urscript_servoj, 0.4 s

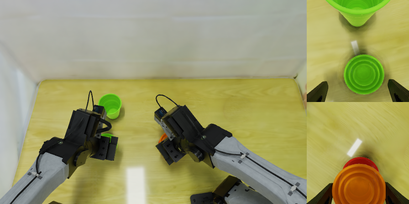R joints 34 61 32 -38 0 3, 191 -99 59, 33 23 -92, 52 -85 -2, 77. L joints -27 66 33 -33 -2 -6, 225 125 54, 38 -15 -91, -34 -94 1, 92. Camera -38 -10 820, 44 -6 -89, -14 -99 0
servoj([0.6011, 1.0646, 0.5633, -0.6628, -0.0022, 0.0565]) # right
rq_move(41) # right
servoj([-0.4680, 1.1447, 0.5733, -0.5763, -0.0395, -0.1102]) # left
rq_move(0) # left

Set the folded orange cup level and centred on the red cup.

servoj([0.5984, 1.0549, 0.5698, -0.6611, 0.0236, 0.0617]) # right
rq_move(59) # right
